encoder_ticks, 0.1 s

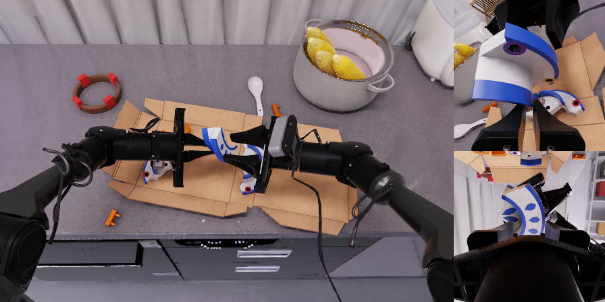R joints 14 92 -53 -83 -60 57, 319 -26 185, 29 94 -20, -96 29 -1, 44. L joints -12 106 -65 -86 63 -30, 349 19 137, 12 -94 -30, -88 4 -48, 7. Camera -8 -2 711, 52 -2 -85, -3 -100 0
2205,3091,1451,1109,1370,2696,44,1908,3255,1304,1068,2763,1709,7

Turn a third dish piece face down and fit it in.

2140,3023,1489,1131,1387,2671,43,1902,3257,1273,1085,2753,1766,0
